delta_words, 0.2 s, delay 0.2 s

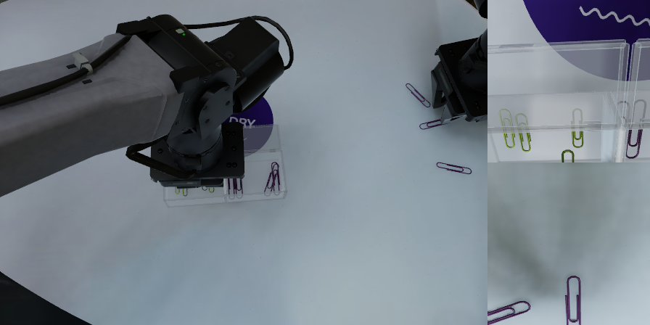R 284 531 283, -1 100 1, 24 1 -97, 23. L -50 523 182, -1 100 0, 100 1 4, 7. Camera 567, 0 93 36, 100 0 0

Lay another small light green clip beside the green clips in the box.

R down 26 near 2 tipnear 1 ccw 1 close 1 L left 4 down 24 away 2 ccw 2 close 4
